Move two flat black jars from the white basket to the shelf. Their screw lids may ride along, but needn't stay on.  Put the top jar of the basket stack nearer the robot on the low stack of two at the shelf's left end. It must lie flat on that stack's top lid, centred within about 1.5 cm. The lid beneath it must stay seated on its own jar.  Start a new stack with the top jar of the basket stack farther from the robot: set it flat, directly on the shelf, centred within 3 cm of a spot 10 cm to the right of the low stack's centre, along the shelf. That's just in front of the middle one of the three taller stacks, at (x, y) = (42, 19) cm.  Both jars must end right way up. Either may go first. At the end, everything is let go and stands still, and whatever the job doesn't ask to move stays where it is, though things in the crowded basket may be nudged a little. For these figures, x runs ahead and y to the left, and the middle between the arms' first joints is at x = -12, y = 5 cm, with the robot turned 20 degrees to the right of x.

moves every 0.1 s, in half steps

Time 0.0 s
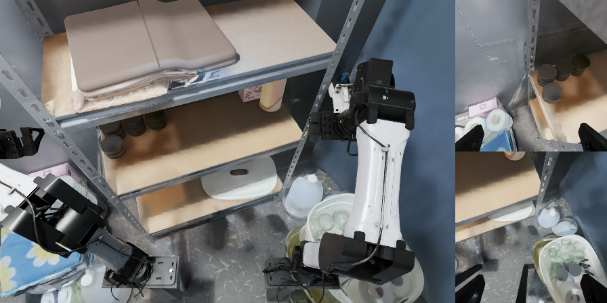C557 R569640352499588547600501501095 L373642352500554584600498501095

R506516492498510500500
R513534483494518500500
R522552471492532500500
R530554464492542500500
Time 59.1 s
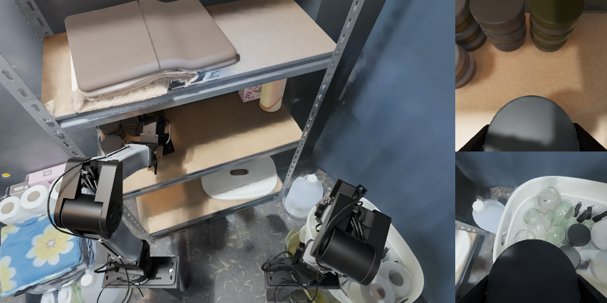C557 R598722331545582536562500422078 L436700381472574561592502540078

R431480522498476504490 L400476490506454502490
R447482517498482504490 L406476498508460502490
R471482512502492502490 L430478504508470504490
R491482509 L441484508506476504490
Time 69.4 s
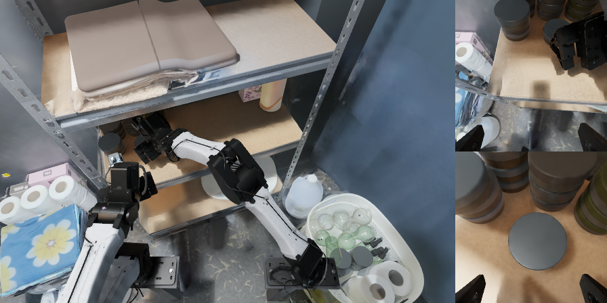C557 R432705388446572544564501577093 L430689338470569565591501541094

R508442494506502506500
R506448496506502506500
R504454500506502506500
R504460500506502506500
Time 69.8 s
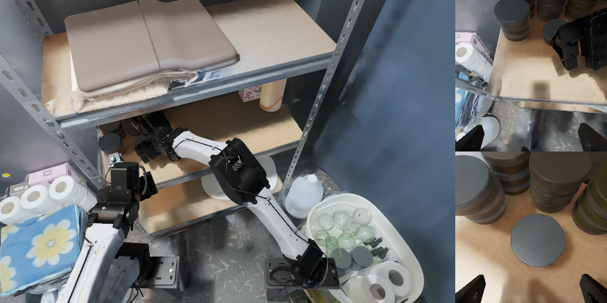C557 R433703387445571544563501577093 L430688338470569565591501541094

R504462500506502504500
R504460502506502504500
R502458504506502506500
R500470504504500504500
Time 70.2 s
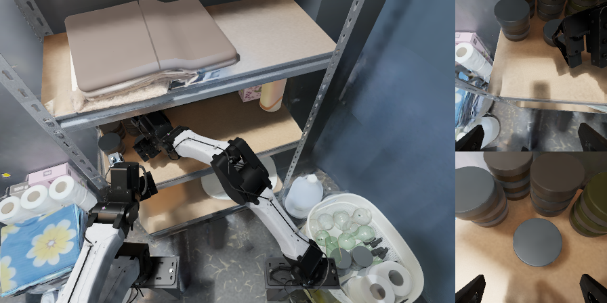C557 R433698387444569545563501577093 L430688338470569565591501541094

R502490502
R502508500
R504514500
R504514500
R504512500
R502512500
R504512500
R502510500
R502510500
R502510500
R502510500
R502510500
R502510500
R502508500
R502508500
R502508500
R502508500
R502508500
R500508500
R500506500
R500506500
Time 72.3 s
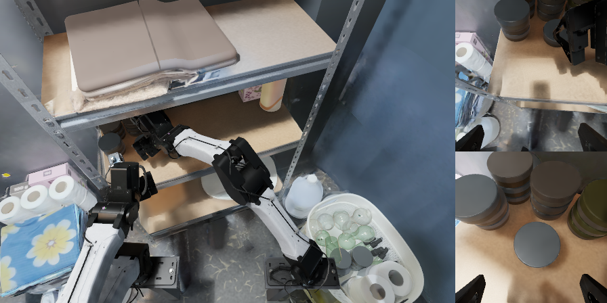C557 R433697387443569546563501577093 L430688338470569565591501541094

R500506500
hold
hold
hold
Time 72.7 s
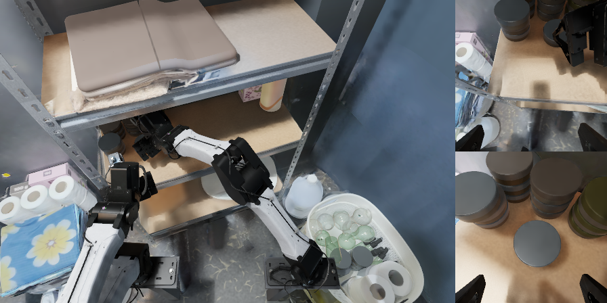C557 R433698387443569545563501577093 L430688338470569565591501541094

hold
hold
hold
hold
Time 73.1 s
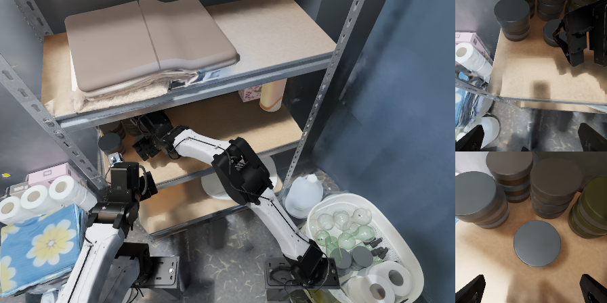C557 R433698387443569545563501577093 L430688338470569565591501541094

done
